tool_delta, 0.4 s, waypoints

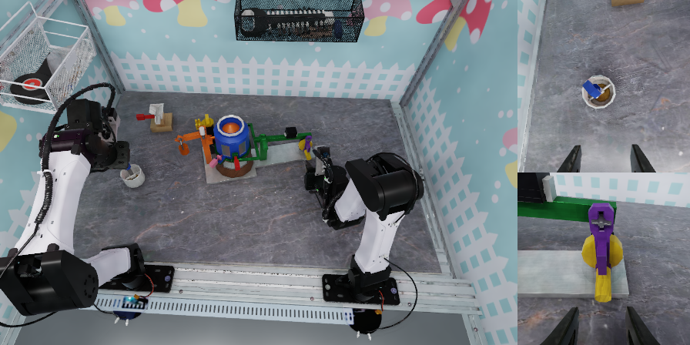R 186 796 570, -19 29 94, 98 0 20, 37. L -369 640 473, -12 85 51, 99 10 6, 38. Camera 845, 1 83 56, 100 -1 0

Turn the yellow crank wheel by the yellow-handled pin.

R501500500500501500499 L496516481483497513501
